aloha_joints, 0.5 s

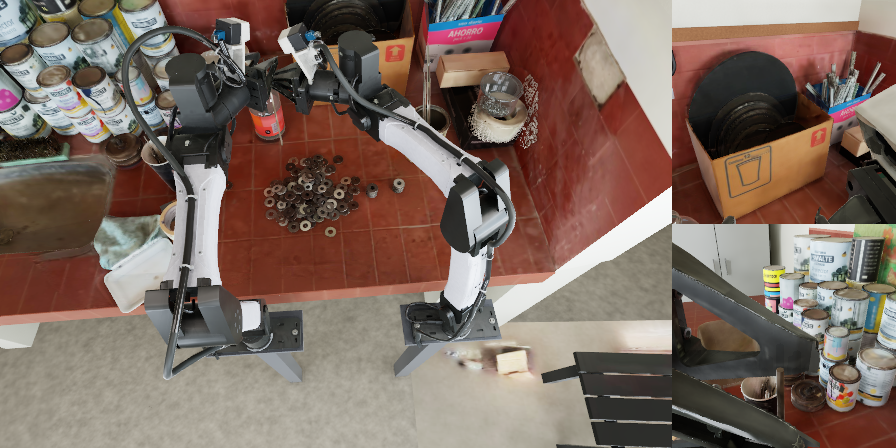R joints 31 105 99 1 -41 -3, 401 147 392, 29 96 -5, 96 -29 -1, 3. L joints 1 73 78 -10 32 2, 398 150 439, 86 -51 -5, -51 -86 0, 33. Camera -198 44 902, 47 -1 -88, -5 -100 -2
[0.011, 1.268, 1.364, -0.170, 0.559, 0.038, 0.36, 0.546, 1.836, 1.730, 0.020, -0.718, -0.046, 0.04]

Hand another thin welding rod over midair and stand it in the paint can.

[0.102, 1.165, 1.324, -0.255, 0.644, 0.056, 0.36, 0.399, 1.769, 1.628, 0.038, -0.718, -0.046, 0.00]
